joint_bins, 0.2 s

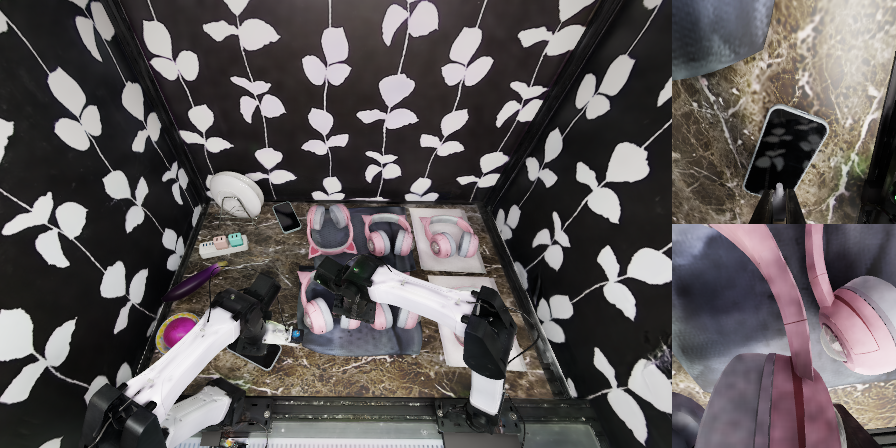R joints 58 110 92 -69 8 67, 220 -1 122, 14 -2 -99, -18 -98 -1, 58. L joints -24 63 43 -66 -2 70, 154 240 97, 7 -1 -100, -99 8 -7, 10. Camera -109 58 897, 64 -1 -77, 0 -100 2

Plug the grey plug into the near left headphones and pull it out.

131 137 127 133 129 135 48 141 136 120 139 127 141 0
